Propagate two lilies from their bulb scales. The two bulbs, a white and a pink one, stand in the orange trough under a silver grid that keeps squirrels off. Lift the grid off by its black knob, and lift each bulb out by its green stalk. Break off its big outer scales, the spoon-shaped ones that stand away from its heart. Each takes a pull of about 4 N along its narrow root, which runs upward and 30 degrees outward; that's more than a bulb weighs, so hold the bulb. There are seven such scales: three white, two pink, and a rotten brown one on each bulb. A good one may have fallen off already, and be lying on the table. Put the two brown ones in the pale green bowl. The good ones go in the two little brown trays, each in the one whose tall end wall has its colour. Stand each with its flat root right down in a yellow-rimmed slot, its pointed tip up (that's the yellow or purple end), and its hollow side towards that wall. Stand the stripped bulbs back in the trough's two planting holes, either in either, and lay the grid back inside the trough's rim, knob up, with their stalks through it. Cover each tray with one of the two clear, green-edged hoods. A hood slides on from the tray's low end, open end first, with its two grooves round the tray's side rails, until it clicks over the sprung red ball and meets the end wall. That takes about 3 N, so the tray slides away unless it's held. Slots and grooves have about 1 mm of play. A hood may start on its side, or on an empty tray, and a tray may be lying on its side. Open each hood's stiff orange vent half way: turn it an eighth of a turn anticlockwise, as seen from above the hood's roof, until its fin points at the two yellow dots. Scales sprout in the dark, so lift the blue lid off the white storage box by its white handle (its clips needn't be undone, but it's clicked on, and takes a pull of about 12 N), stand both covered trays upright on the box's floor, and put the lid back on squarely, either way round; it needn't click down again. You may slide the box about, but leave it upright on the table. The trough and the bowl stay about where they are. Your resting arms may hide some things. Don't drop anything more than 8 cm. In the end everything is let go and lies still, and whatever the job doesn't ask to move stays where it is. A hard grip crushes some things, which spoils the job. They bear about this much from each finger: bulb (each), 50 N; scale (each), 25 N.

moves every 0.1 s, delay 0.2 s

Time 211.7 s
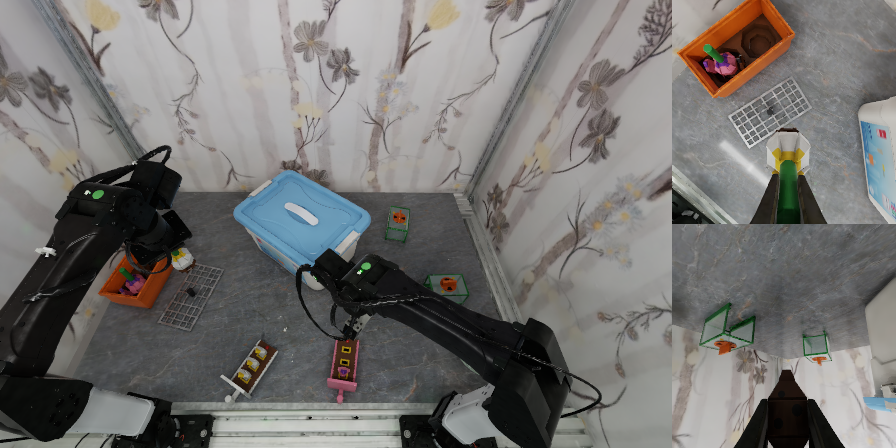C550 R534659337538576552421498561027 L407638343477591535572492569014

R541512495491511501500 L473504534505499499490
R532511496493508500500 L479502530505500499490
R530512493493508501500 L480504531505501500490
R531514491492509502500 L479505533506501500490
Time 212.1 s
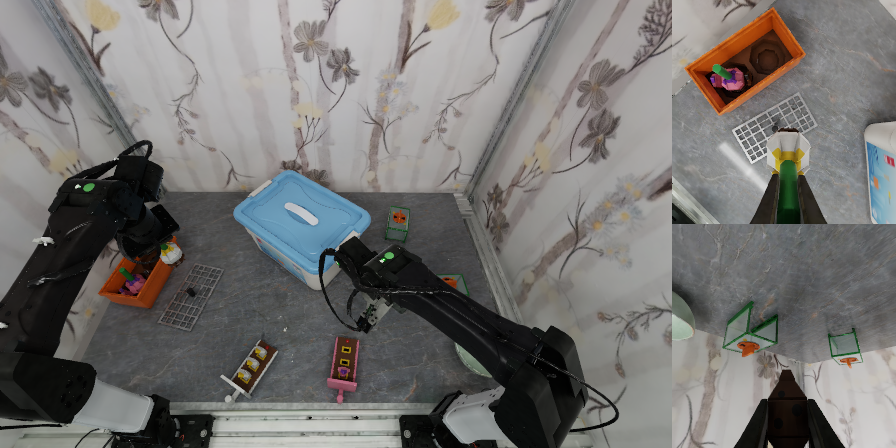C550 R545659337542579544429498570027 L398640348475591534569492572014

R537515490492512503500 L472508536507500500490
R529512492493509502500 L478506531506500500490
R526513489493508502500 L477507530506500500490
R527514487493508503500 L475509530506501501490
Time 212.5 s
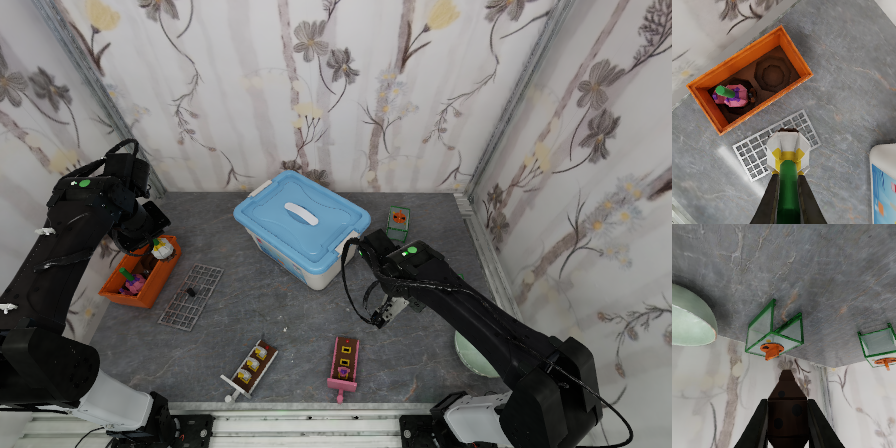C550 R553661336544582537437498577027 L391643352474590534567492574014

R534516485493511504500 L468512532506500501490
R526513488494508503500 L474510527505500501490
R523513488495508504500 L474511525505501501490
R523515486494509504500 L472512525505501501490
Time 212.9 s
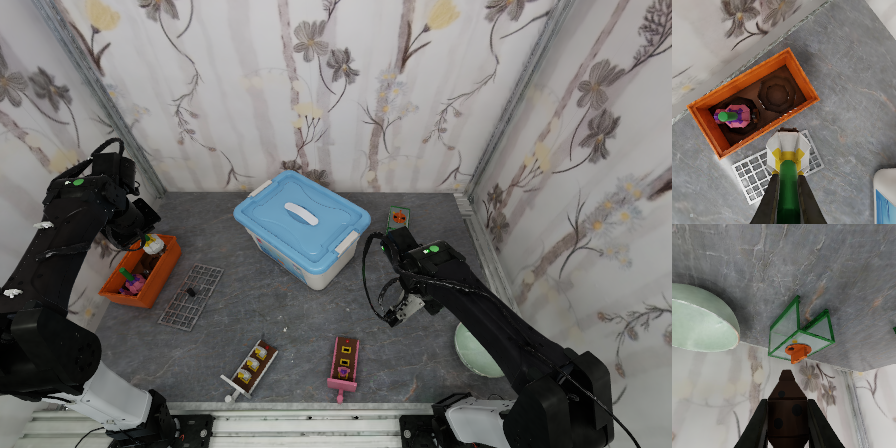C550 R564663332545585528449499586027 L381647358471589534564491577014

R529517482494512505500 L466515526505500501490
R522514486495508504500 L473514522504500501490
R521514484496509505500 L478522522501501500490
R524515481496511507500 L482527522500502499490
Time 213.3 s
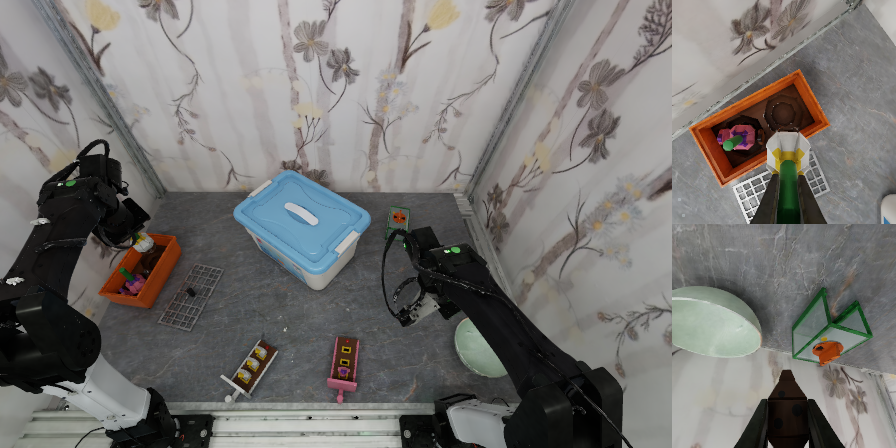C550 R573665328544587520460499592027 L371651361469589534561491579014

R524516480496511507500 L484529522499503499490
R525517477497513507500 L487536521497502498490
R521517477497512507500 L491537520496502498490
R518516479498511507500 L497534519496503497490
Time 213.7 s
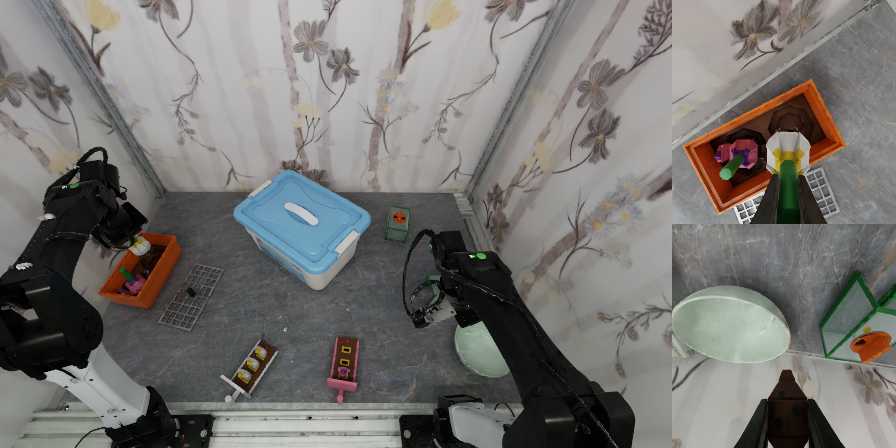C550 R580666323542589514472498596027 L367658363469590531560493580014

R516516480498510507500 L498530518497503498490
R512517483499508507500 L498522517499503498490
R510518484498507506500 L498515517501503499490
R507516488498505505500 L498511517501503499490
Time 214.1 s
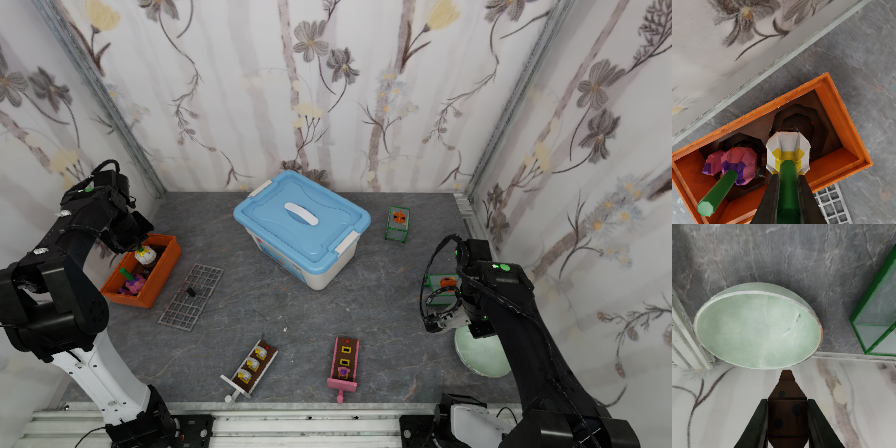C550 R588669316538592508488497599027 L366670365472593522560499580014

R504516492499503504500 L499509515502503499490
R502517495499502504500 L499505514502503499490
R501517496499501503500 L500501513503502499490
R501517497499501503500 L500500512503502499490
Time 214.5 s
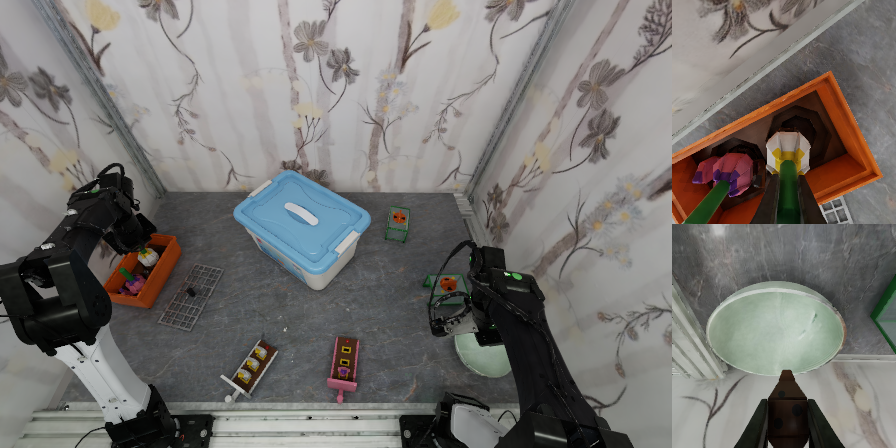C550 R590672313536593505493497600027 L365673366473594521560500580014

R501517497 L500501512503502499490
R502517496 L500501512503502499490
R501514497 L500501510503502500490
R501511498 L499500508
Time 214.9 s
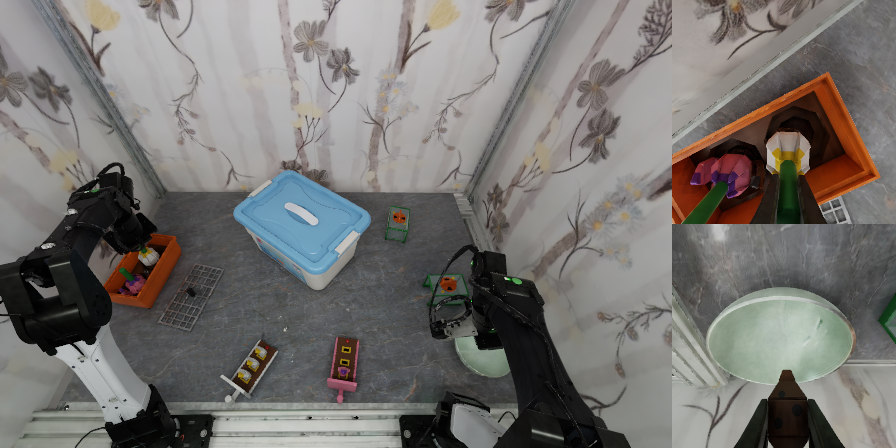C550 R590675312535594505495497600027 L365673367473594521561499579014

R500509499 L500500505
R500508498 L500500502
R500508498
R500508497
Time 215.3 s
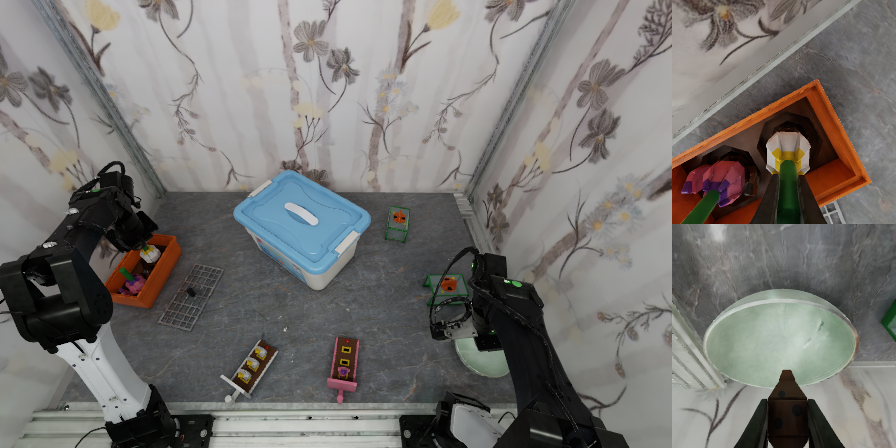C550 R590676312535594506495496600027 L365673369473593524562498579014

R500507498
R499505499
R500503500
R500502500
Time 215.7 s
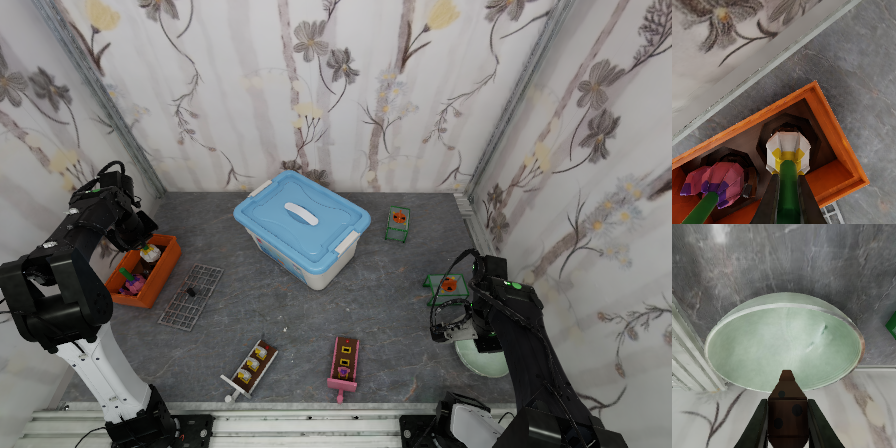C550 R590677311534594505495497600027 L365673369473593524562497578014

hold
hold
hold
hold
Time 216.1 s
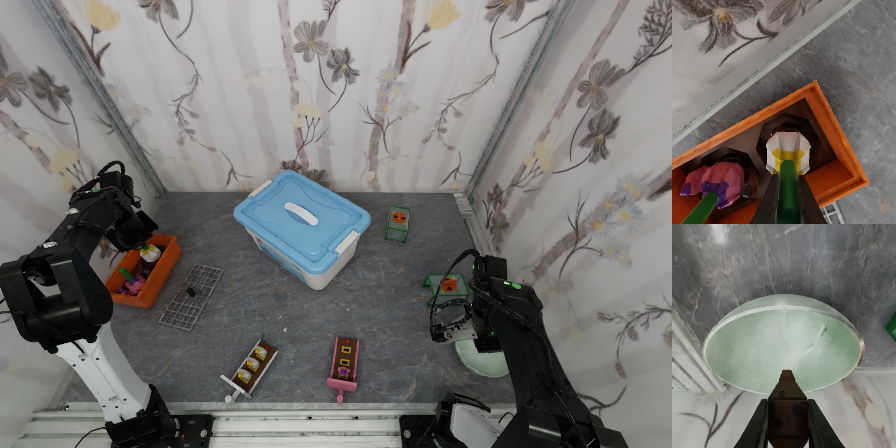C550 R590678311534594505495497600027 L365673369473593524562497578014

hold
R500509499500506500500 L501503499499500499490
R501517498500511500500 L502506499498500499490
R501515499500511500500 L502506499
R502513501501512499500 L502508500
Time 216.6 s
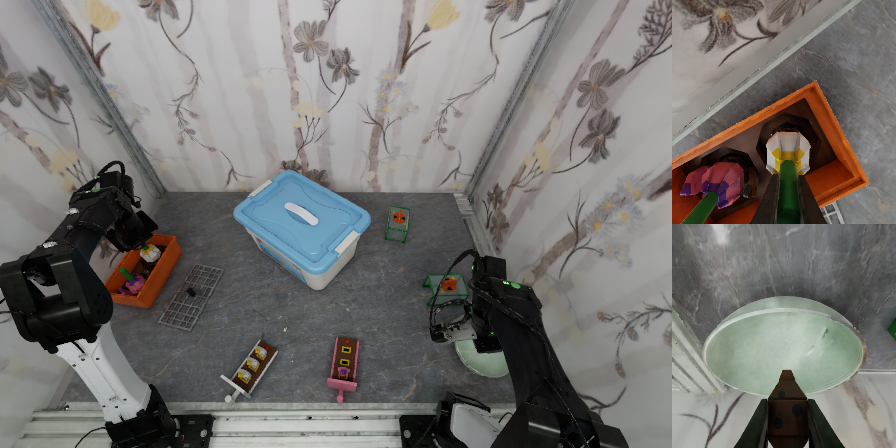C550 R590679311533594503496498600027 L365673369473593524562497578014

R503510503503512499500 L501509500497500499490
R503512502503512499500 L501509500
R503510501502510498500 L500508500
R503508502502507498500 L500506500
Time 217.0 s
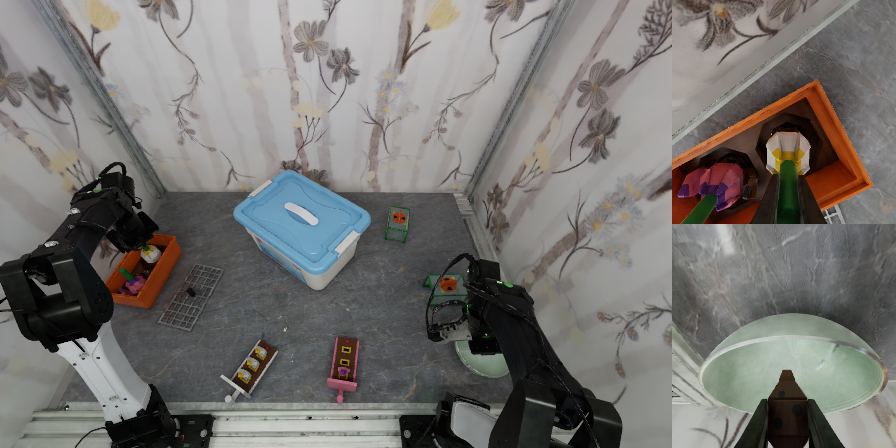C550 R590684310532595499505500600027 L365675369474594523562498579014

R503507502502505498500 L500505501
R502507501502503498500 L500506501498500499490
R502505501502503498500 L500507501
R502505502502502498500 L500507501
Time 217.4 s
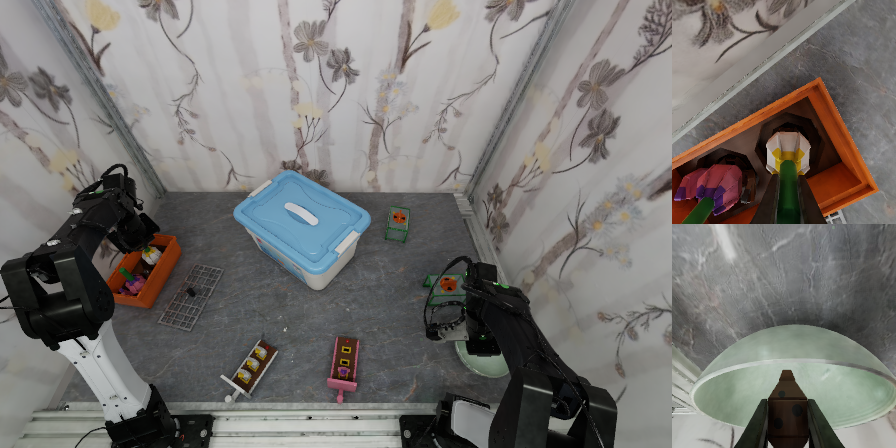C550 R590688310532595497511499599027 L365676369474594522562499579014

R503504502501502498500 L500505501
R503503502501502498516 L500503501
R502501501501502498516 L501502501
R502500501501502498510 L500502501
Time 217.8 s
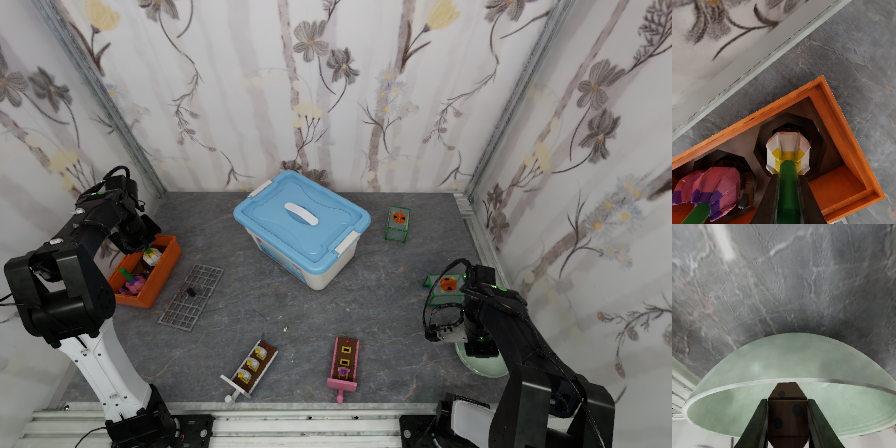C550 R590690310532595498511498599030 L365678369474594521562499579014

R502499500 L500502501
R502499500 L500502501
R502499500 L501502501
R502499500 L500502501
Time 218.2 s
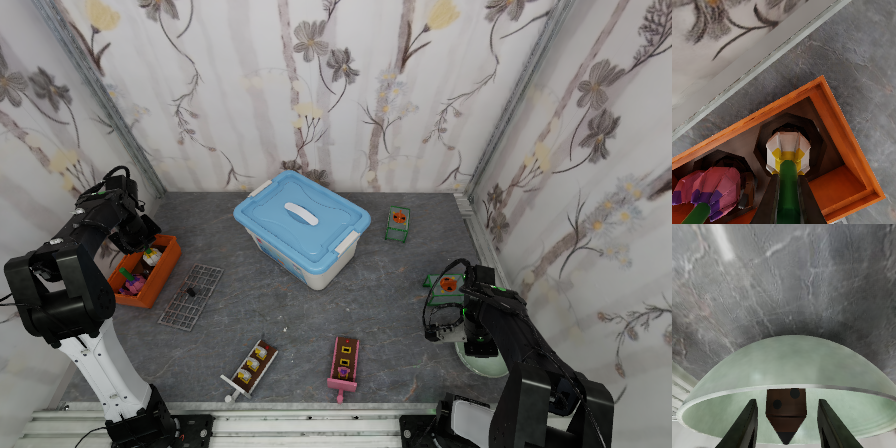C550 R591690310532595498511498599042 L365678369474594521562499579014

L500502501
L500502500
L501502500
L501502499
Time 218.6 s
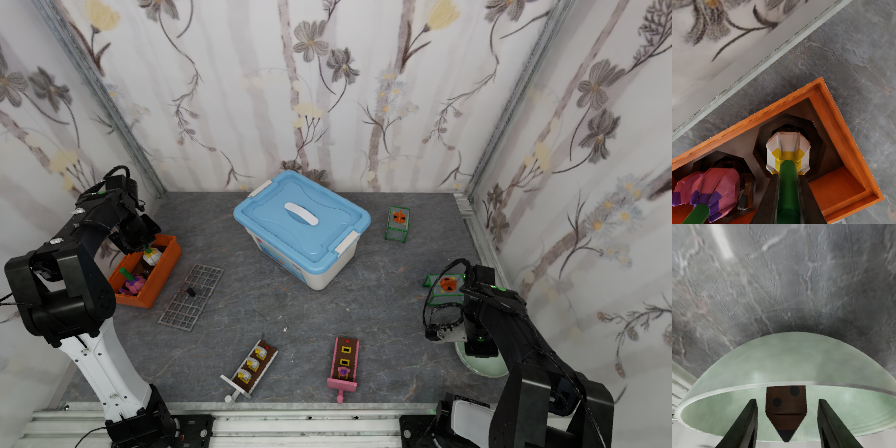C550 R591690310534594498513498599042 L365678370474594521562499579014

L501502499
L501502499
L500502499
L500502499
L501502499
L501502499
L501502499
L501502499
R500485500501500500500 L501502499499500500521
R500470501502500500500 L501502499499500500521
R500455501503500500500 L500501499499500500517
R500456503504499499500 L500497499
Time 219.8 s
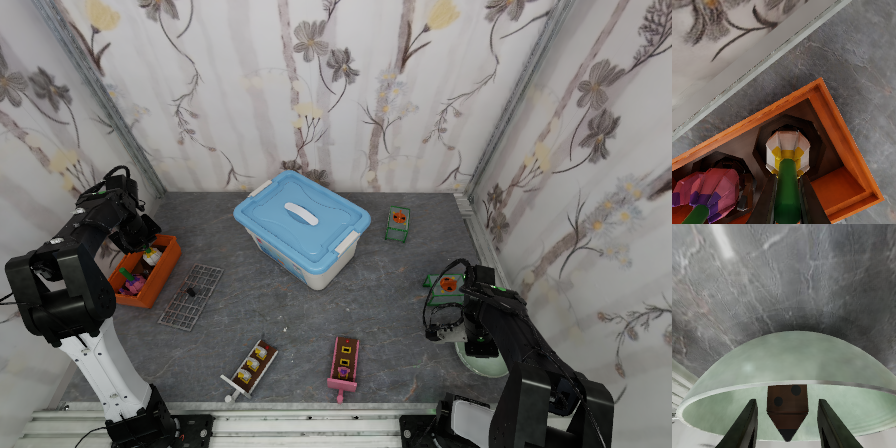C550 R591689310534594497513498599042 L365678370475595521562500579025

R498474498500500500500 L501480499503500501500
R497492493496500502500 L502465498505500502500
R498499493495500502500 L502458499506500502500
R499498497497500501500 L502455499506500502500
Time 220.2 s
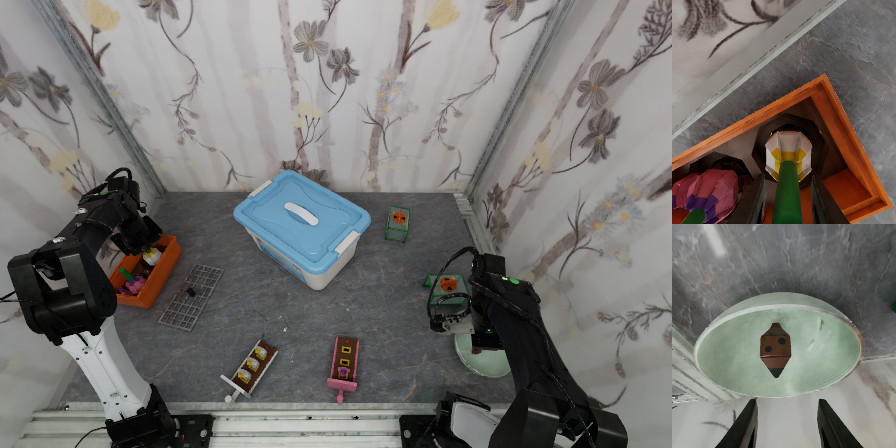C550 R591679311534594500513495599042 L365679369475595519562501579034

R499497500 L503456498505500502500
R500496501 L505459494503500501500
R500496501 L507461491
R500496501 L511460479501500500500
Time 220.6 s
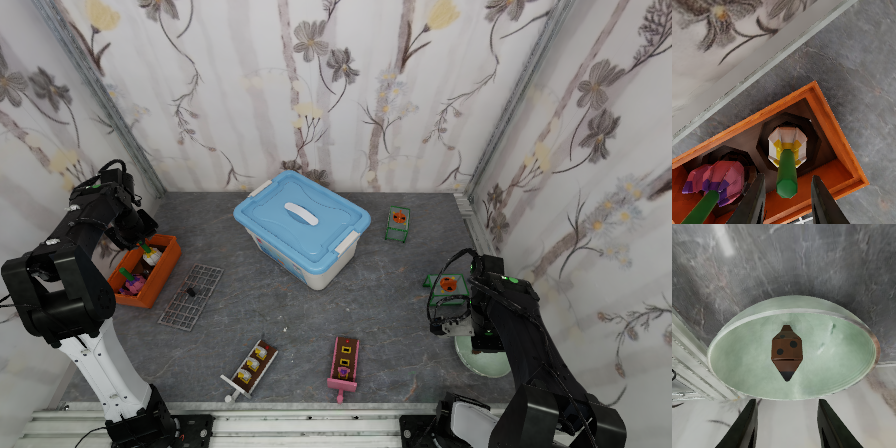C550 R591679310534594498513497599042 L365672370475594521562499578034

R500496502 L515458468
R500497502 L513462470
R500498502 L508474463499500498500
L503488460496500496500
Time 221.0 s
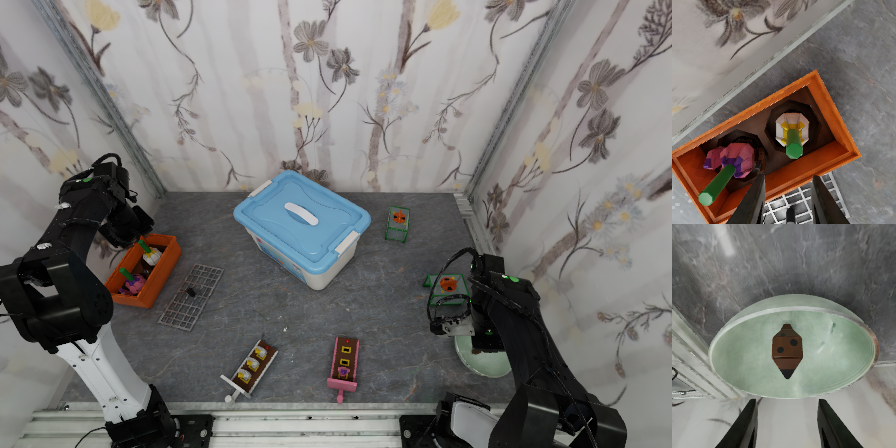C550 R591679310534594498513498599042 L367664365475595521562499578034

L500499458494500495500
L494503464494501494500
L490502475495502494500
L490502483497502495500
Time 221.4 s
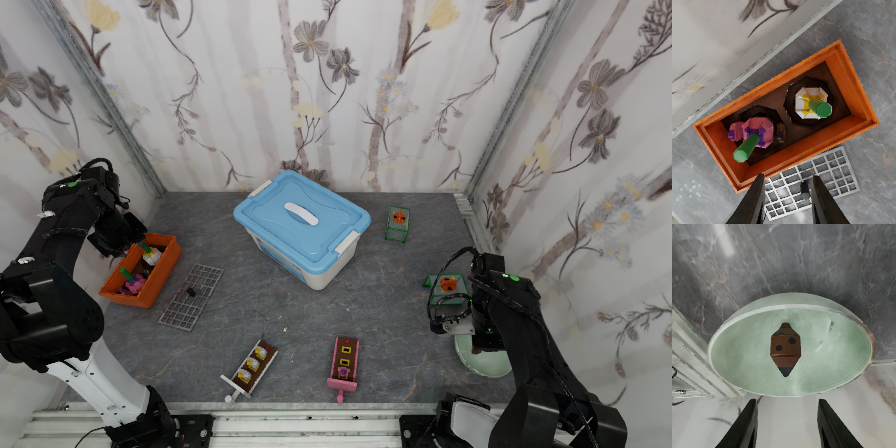C550 R591678310534594498513498599042 L369662355479596516562500579034

L493503486497502495500
L496505489497503495500
L498504491497502496500
L498506492497502497500
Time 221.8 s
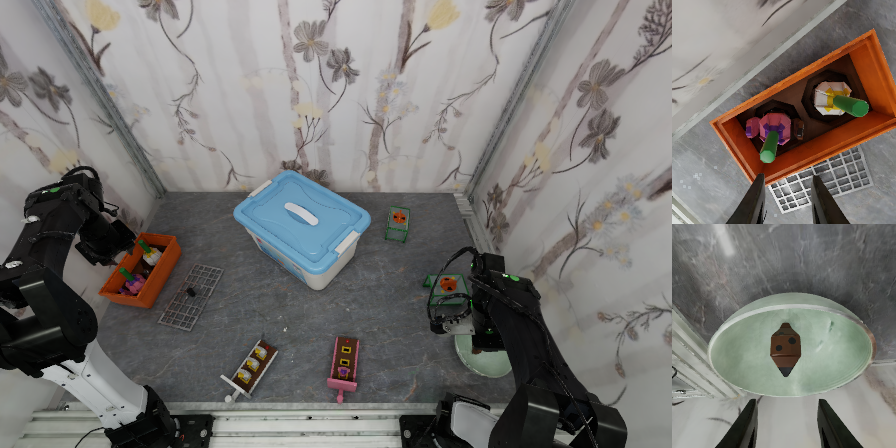C550 R591678310534594498513498599042 L365663350484598514562499579034

L497507492496502497500
L495507492497502496500
L494507491496501496500
L494505492497501496500
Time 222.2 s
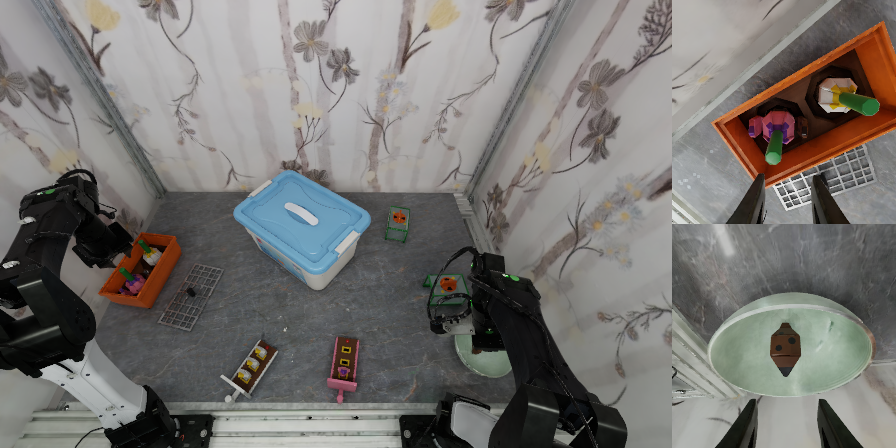C550 R591678310534594498513498599042 L364665349487598512563499578034

L497502495498501498500
L499499497
L500497498
L500497498
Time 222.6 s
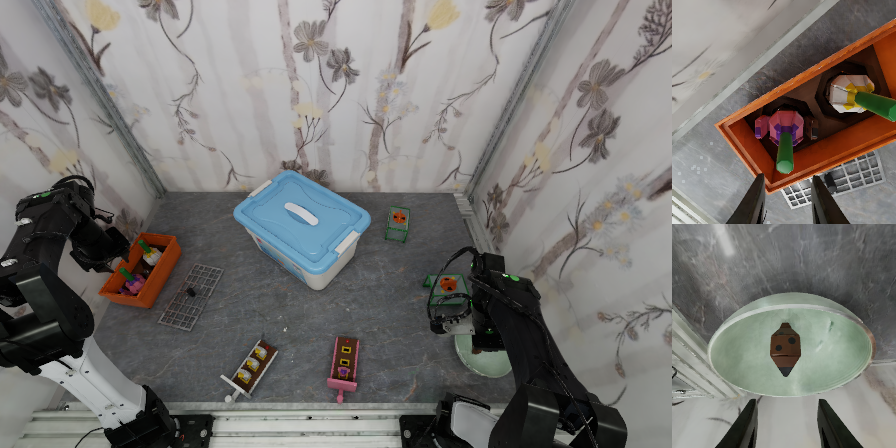C550 R591678310534594498513498599042 L363667347490599510563499578034

L500497498
L500497498
L500497498
L499497499
L499497499
L499497500
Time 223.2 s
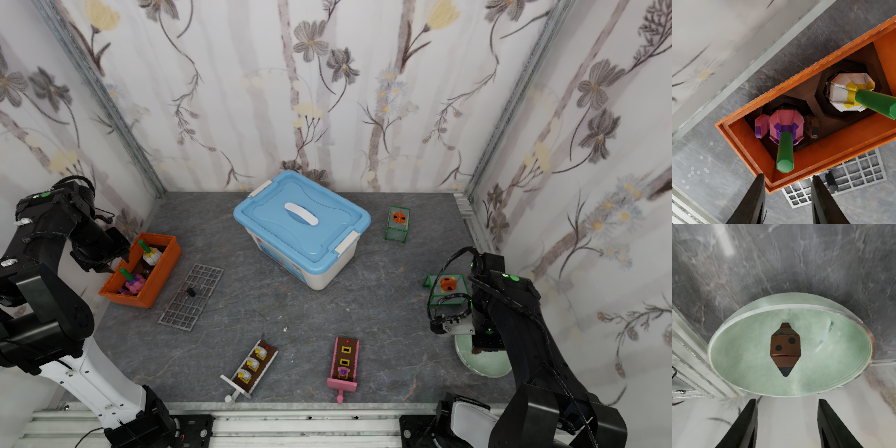C550 R591678310534594498513498599042 L363667347491599509564499577034

L499497500
L499497500
L500498500
hold
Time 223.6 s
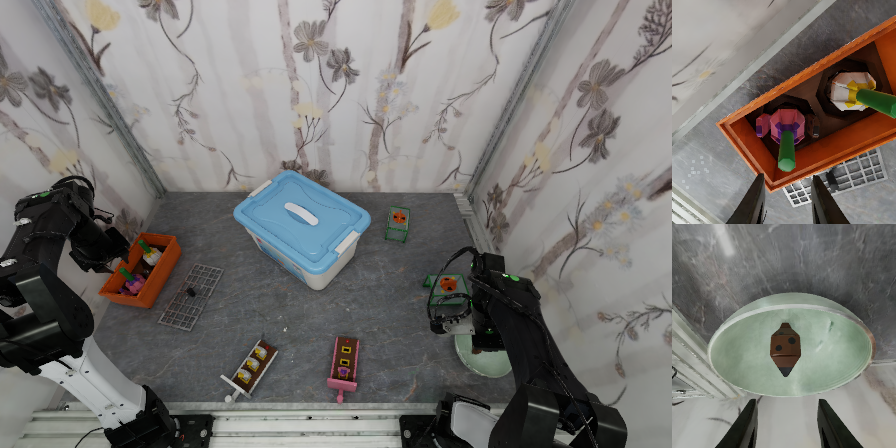C550 R591678310534594498513498599042 L363667347491599509564499577034

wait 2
L499507501
L498514501500500499500
L498517501
L498520500
L498520501
L499519502
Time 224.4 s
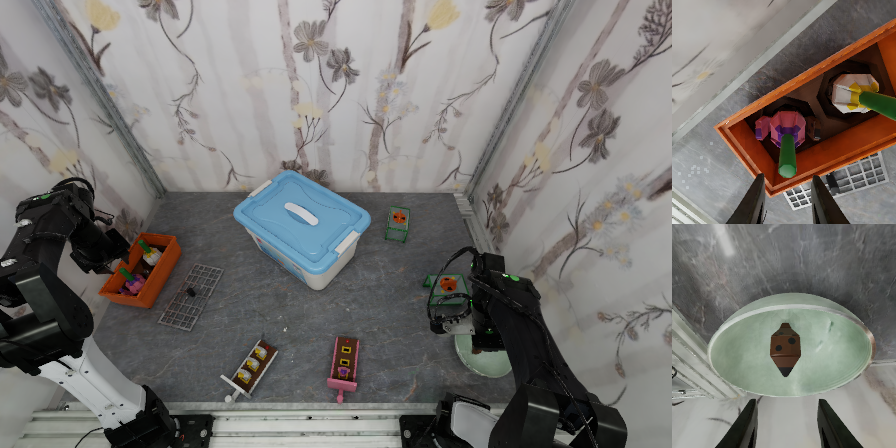C550 R591678310534594498513498599042 L362669347491599509563498577034

L498518502499499499500
L498518502
L498517501
L499520500
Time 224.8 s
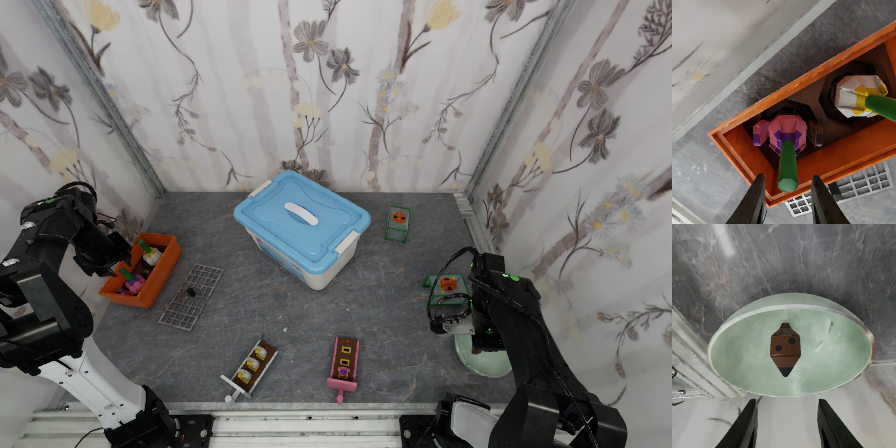C550 R591678310534594498513498599042 L362671347491599510563498577034

L499521499
L500520499
L500518499498500499490
L500516500498500499490
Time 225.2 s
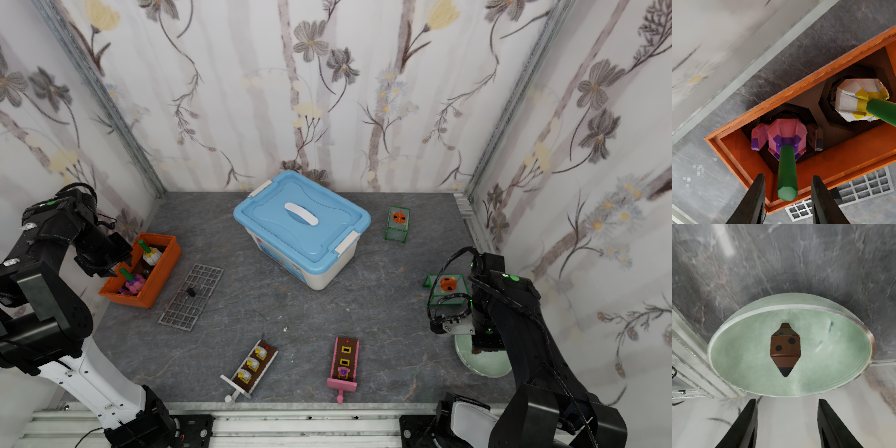C550 R591678310534594498513498599042 L362673347491599511563498577034

L500515500498500499494
L500514500
L500514499
L500513499497500499500
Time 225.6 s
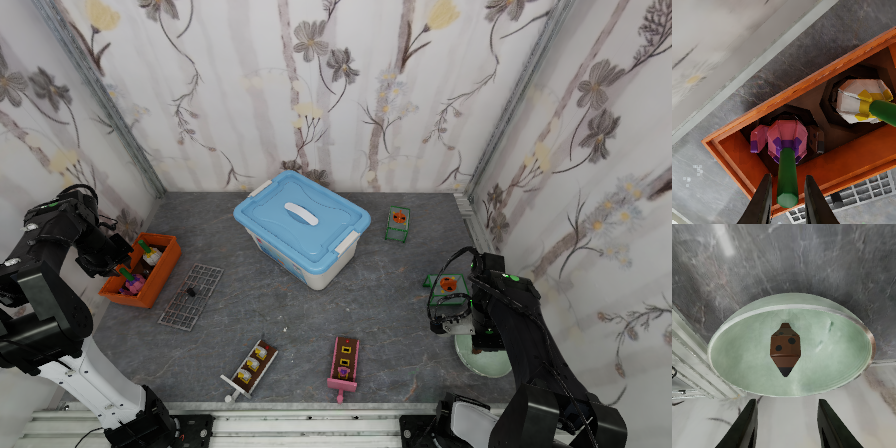C550 R591678310534594498513498599042 L362674347491599511563497577024

L500509499498500499493
L500504500499500499493
hold
hold
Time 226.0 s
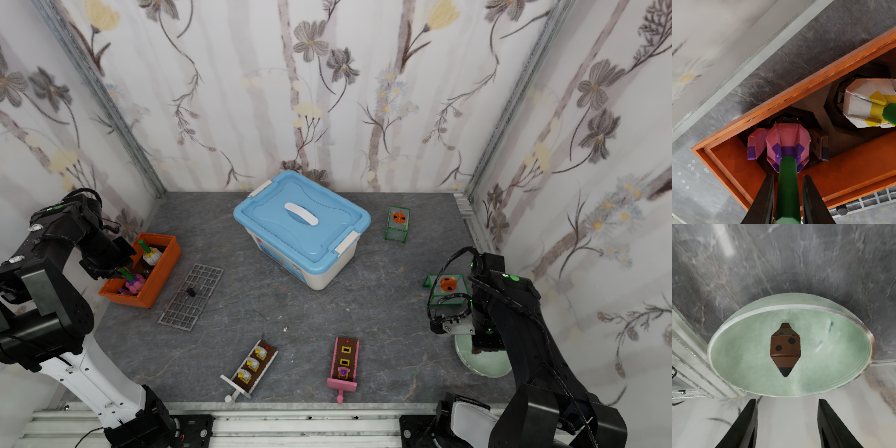C550 R591678310534594498513498599042 L362677347492599509563498577020

hold
hold
L500499499500500500490
L500499499500500500490
L500499500500500500495
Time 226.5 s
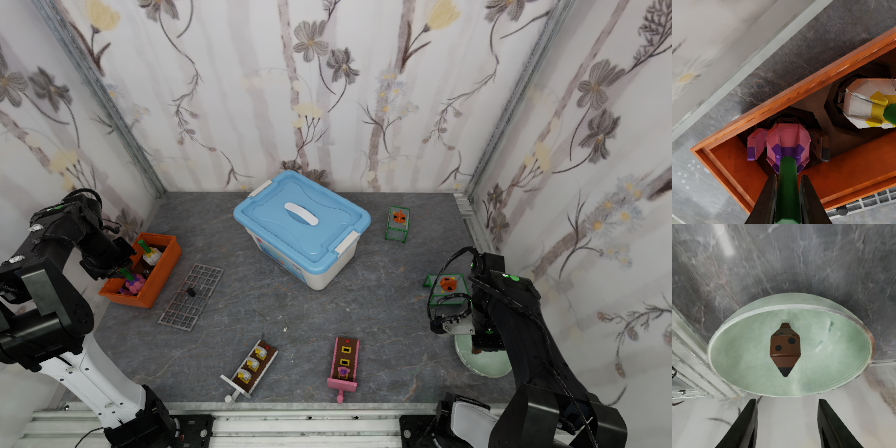C550 R591678310534594498513498599042 L362677347492599509563498578016

L500499500500500500495
L500499500500500500495
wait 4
R495499506503505502500 L501484499504500502490
R490497512506509503500 L501469497508500504490
R486496516508512504500 L502458497511500506490
R480495519510516506500 L503450495513500507490
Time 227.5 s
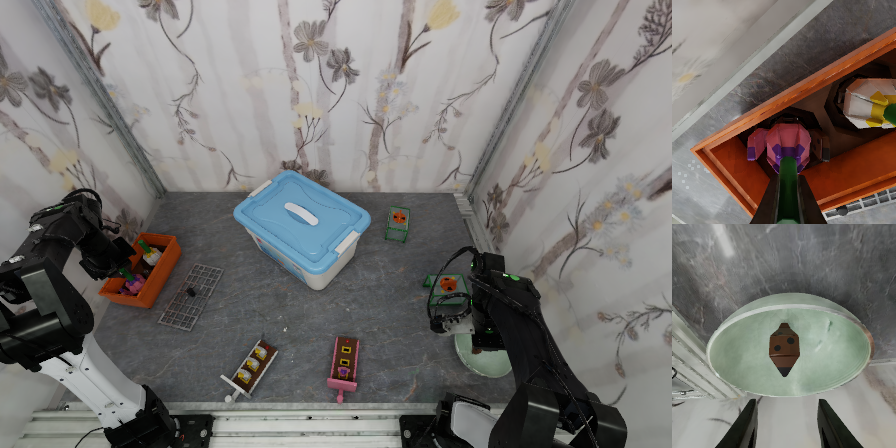C550 R591678311533594498515496599042 L362677347492599509563498578014

R476494520511521507500 L503450495513500507490
R472494521511524509500 L503456494512500506490
R470494520510526510500 L503461493510500506490
R468494518509527511500 L505462494510500506490
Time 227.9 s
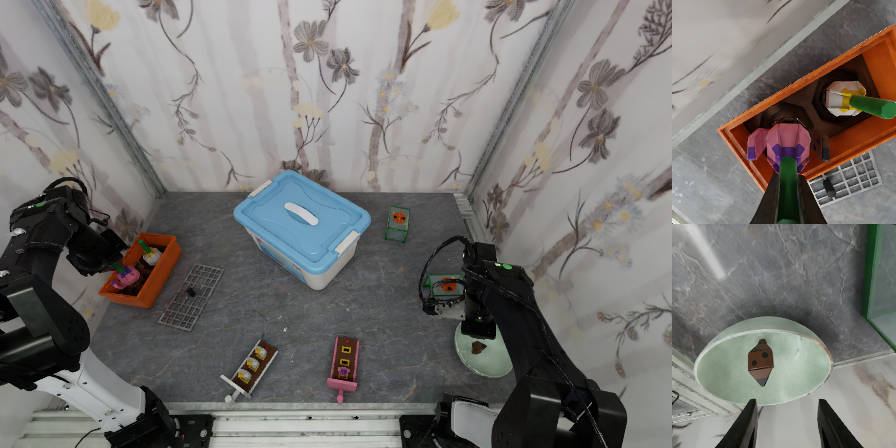C550 R586676318529596504529487595042 L362665346487597519563493577014

R467494517508527511500 L506462494511500506490
R468494514507526511500 L519466494509500504490
R469494512506525511500 L531471494507500502490
R474496508504522510500 L536478495505500501490
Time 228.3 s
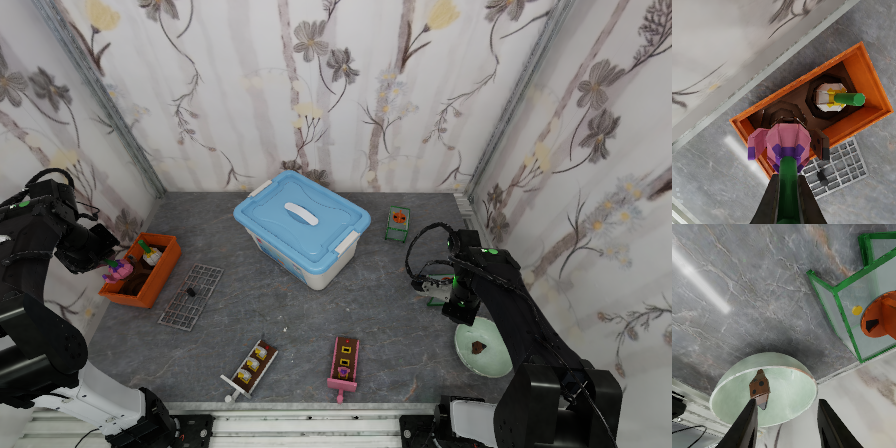C550 R576674325522597509550481585042 L363656345483595527564490576014

R475496507503520509500 L540482493503500500490
R475496507502520509500 L539483489
R474496508502519509500 L539483487502497500490
R473495508502519509500 L540482484503497500490
